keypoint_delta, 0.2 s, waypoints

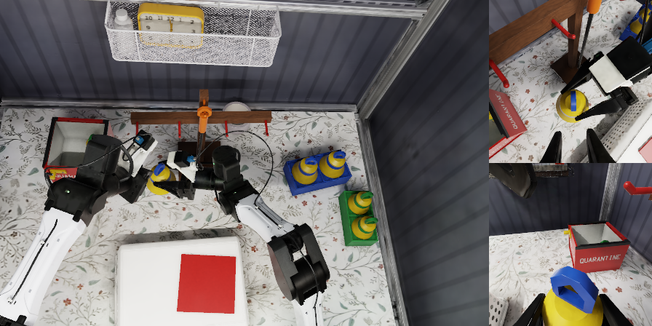R -89 1036 446, -98 18 13, 13 1 99, 53. L -123 939 411, 41 73 55, 80 0 -60, 26. Camera 1205, 11 90 43, 99 -12 0

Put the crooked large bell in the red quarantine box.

R500498500505499542494498460 L514523513501502497494501502
